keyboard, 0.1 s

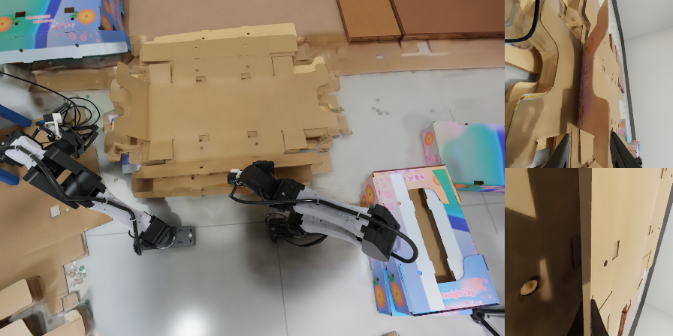R 50 894 362, -14 61 78, -5 -79 61, 3. L -488 828 442, 57 31 76, 42 -91 5, 36. Camera 1017, 3 93 36, 100 -3 0

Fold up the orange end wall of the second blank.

R> x3
